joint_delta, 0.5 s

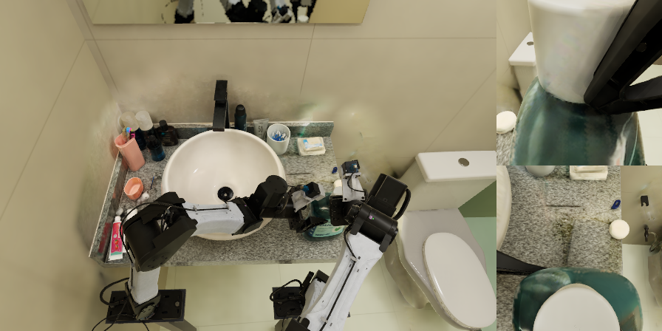R joints -36 48 56 -65 -24 -33, 206 -295 224, 64 3 -77, 7 -100 1, 41. L joints -59 109 61 29 25 7, 215 -257 159, 9 -95 -30, -100 -9 2, 70. Camera -144 -37 940, 55 -2 -84, -2 -100 1

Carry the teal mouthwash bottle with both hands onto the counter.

R503506499512489501489 L500503502504493500459
